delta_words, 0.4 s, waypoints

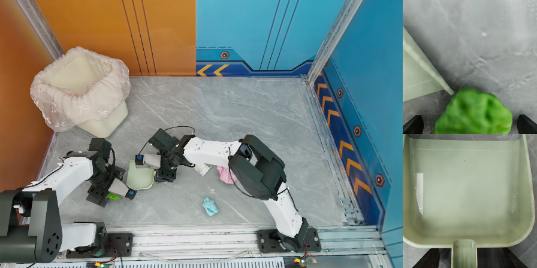R -143 834 349, -48 88 -1, -2 0 100, 59. L -306 838 283, 0 100 1, -36 1 -93, 92. Camera 851, 2 85 53, 100 -2 0

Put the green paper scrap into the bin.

R right 5 down 7 near 2 tipright 1 close 7 L right 2 down 2 away 2 tipaway 0 close 7
